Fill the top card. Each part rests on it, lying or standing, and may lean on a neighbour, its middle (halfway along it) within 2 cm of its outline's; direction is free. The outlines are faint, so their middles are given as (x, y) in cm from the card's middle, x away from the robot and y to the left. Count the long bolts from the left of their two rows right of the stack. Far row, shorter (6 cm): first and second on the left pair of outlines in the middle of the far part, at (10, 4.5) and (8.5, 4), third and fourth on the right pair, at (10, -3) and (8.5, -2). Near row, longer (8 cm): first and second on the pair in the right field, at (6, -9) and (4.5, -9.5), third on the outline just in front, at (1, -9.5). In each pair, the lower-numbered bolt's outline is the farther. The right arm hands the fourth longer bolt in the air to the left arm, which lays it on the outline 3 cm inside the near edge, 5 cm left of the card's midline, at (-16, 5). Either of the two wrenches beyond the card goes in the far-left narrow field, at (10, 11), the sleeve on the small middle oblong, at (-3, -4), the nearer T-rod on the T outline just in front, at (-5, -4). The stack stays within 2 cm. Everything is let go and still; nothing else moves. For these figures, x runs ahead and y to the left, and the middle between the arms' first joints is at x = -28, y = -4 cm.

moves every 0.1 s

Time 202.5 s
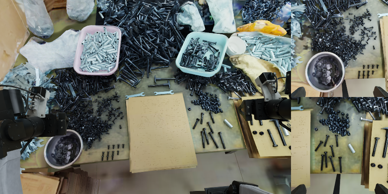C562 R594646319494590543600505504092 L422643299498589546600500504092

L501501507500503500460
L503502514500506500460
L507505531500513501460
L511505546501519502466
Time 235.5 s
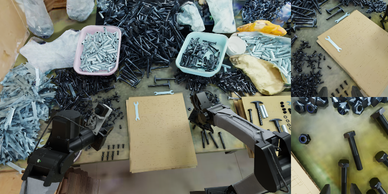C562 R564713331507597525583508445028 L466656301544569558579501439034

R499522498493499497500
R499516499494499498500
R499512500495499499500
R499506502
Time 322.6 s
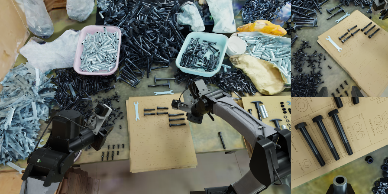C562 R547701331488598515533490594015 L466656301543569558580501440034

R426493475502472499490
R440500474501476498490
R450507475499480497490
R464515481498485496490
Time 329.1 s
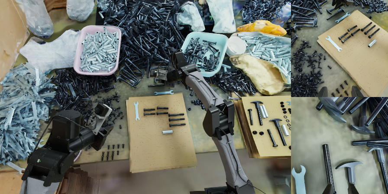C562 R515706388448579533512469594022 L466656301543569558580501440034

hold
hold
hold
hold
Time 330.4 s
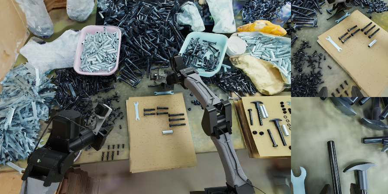C562 R515714387448580528511473596028 L466656301543569558580501440034

R501516497497501498500
R500511498
R500506498
R500504499
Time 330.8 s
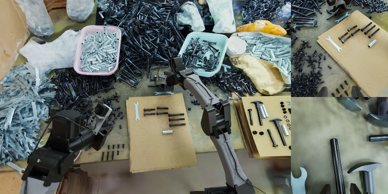C562 R515717387448581527510474596028 L466656301543569558580501440034

R500504499
R500504499
R500504499
R500504499
R500503499
R500502499
hold
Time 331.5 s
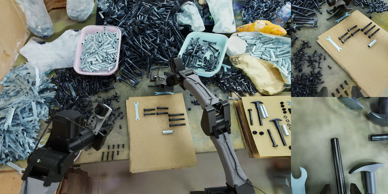C562 R515718387448581527510475596028 L466656301543569558580501440034

hold
R501500500500501499472
R501501500500501499472
R501501499499501500489
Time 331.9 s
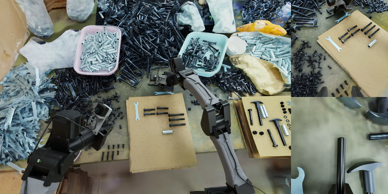C562 R515718387449581528511474596011 L466656301543569558580501440034

R501500498499500500490
R501500498499500500490
R500501498
R501501498
R500501498
R500491499501500501490
R499481501502499501490
R498466503505499502490
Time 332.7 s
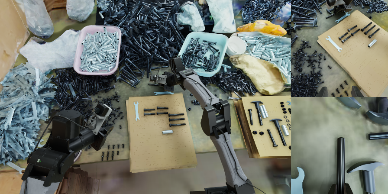C562 R515718387449581528512474596011 L466656301543569558580501440034

R498450504507500503490
R496436508511500505490
R495422511514500506490
R492405513519500509490
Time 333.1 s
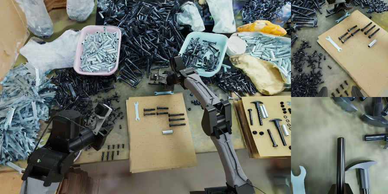C562 R515713388449581529512473595011 L466656301543569558580501440034

R489395514523500510490
R486396503523499510490
R482400494523498510490
R479412475520497510490
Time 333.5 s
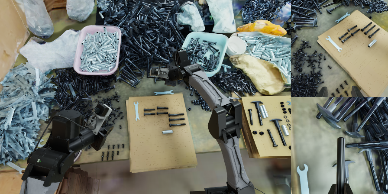C562 R514696385446575537513464592011 L466656301543569558580501440034

R476418462519496510490
R480428447518495510490
R484433440518495510490
R493445433517495509490
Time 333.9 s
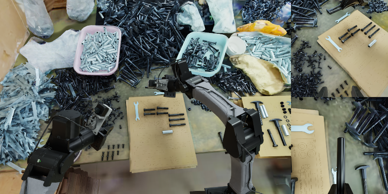C562 R511689362443574535508463592011 L466656301543569558580501440034

R498455431515496509490
R505470431513496508490
R509481432512496508490
R512491438510496507490
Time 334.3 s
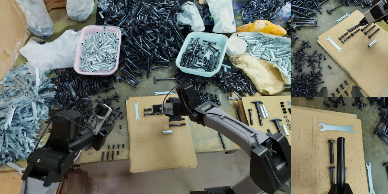C562 R517693332442575531503464593011 L466656301543569558580501440034

R513497443509497506490
R511501455507497505490
R510505463505498504490
R505505478504498503490
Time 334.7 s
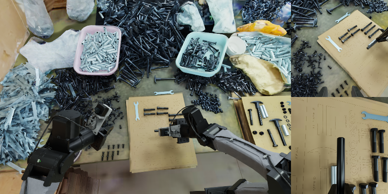C562 R524703312444579524498469595011 L466656301543569558580501440034

R501505486503499502490
R496498497504499503490
R492495503505499504490
R491491508506499504490
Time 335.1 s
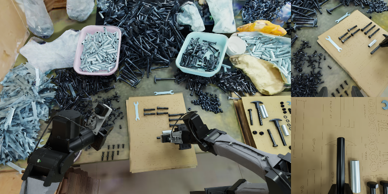C562 R527708307446581521497473596011 L466656301543569558580501440034

R490492508506499504490
R491491508505499504490
R491490507506499504490
R491488507506499504490
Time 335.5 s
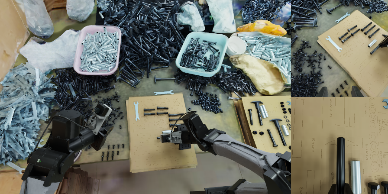C562 R527709307446582521497473596011 L466656301543569558580501440034

R491488507506499505490
R491488507506499505490
R491488507506499505490
R491488506505499504490
R493490505504499503490
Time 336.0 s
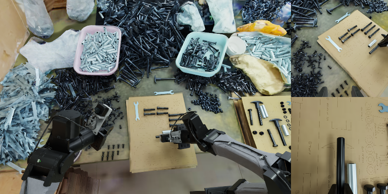C562 R525708308445580523497470595011 L466656301543569558580501440034

R496492504503500502490
R497493504
R498494503
R499494502
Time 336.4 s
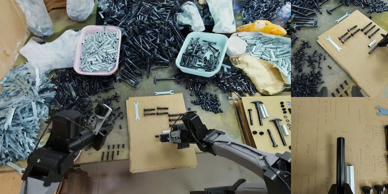C562 R524708309444579524497469595011 L466656301543569558580501440034

R499495502
R499496501
R500498501
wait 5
R501505500498500499490
R501511499497500498490
R502517497495500497490
R503523496493500495490
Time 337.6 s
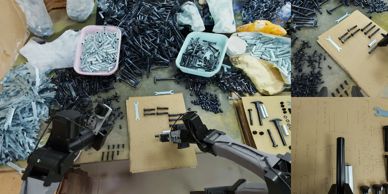C562 R524708309444579524497469595011 L466656301543569558580501440034

R504524496493500495490
R503521496494500496490
R502514497496500497490
R502512498496500498490
